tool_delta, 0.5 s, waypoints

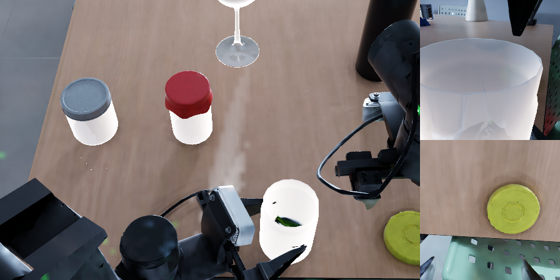R 197 590 330, 1 100 0, 100 -1 2, 68. L 60 654 331, 92 4 39, 39 1 -92, 70. Camera 705, -4 81 59, 100 5 0

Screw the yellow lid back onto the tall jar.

R503541558501502543519 L500500500500500500459
